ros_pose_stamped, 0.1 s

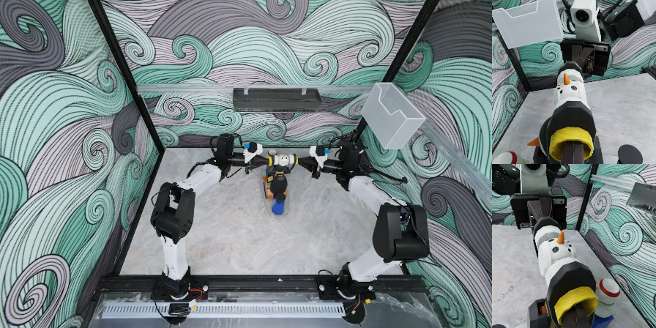R 404 -149 266, 34 93 -12, 92 -31 22, 0. L 398 -23 265, 5 -99 -11, -98 -3 -19, 0. Camera -138 68 869, 66 -1 -75, 0 -100 0
right_pose: {position: {x: 0.4036, y: -0.1491, z: 0.2658}, orientation: {x: -0.561, y: -0.495, z: -0.583, w: 0.316}}
right_gripper: {position: 0.0000}
left_pose: {position: {x: 0.3985, y: -0.0231, z: 0.2654}, orientation: {x: 0.488, y: -0.563, z: 0.524, w: 0.413}}
left_gripper: {position: 0.0000}

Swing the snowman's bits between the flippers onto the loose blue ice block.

right_pose: {position: {x: 0.4287, y: -0.1394, z: 0.2754}, orientation: {x: -0.537, y: -0.511, z: -0.590, w: 0.320}}
left_pose: {position: {x: 0.4274, y: -0.0237, z: 0.2746}, orientation: {x: 0.470, y: -0.565, z: 0.547, w: 0.401}}
